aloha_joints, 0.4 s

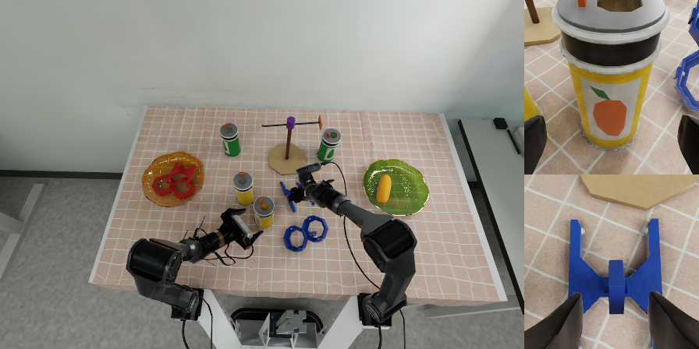R joints 34 108 -64 -14 21 21, 385 -73 61, 45 18 -88, 39 -92 0, 45. L joints -16 91 -11 39 -54 -12, 249 103 82, 56 -70 -45, -78 -63 0, 93. Camera -91 41 1034, 49 3 -87, 3 -100 -1
[-0.276, 1.580, -0.193, 0.680, -0.944, -0.207, 0.92, 0.589, 1.887, -1.124, -0.240, 0.364, 0.371, 0.45]

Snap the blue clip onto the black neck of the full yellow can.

[-0.420, 1.782, -0.332, 0.482, -0.991, -0.121, 0.97, 0.585, 1.983, -1.154, -0.300, 0.274, 0.425, 0.41]
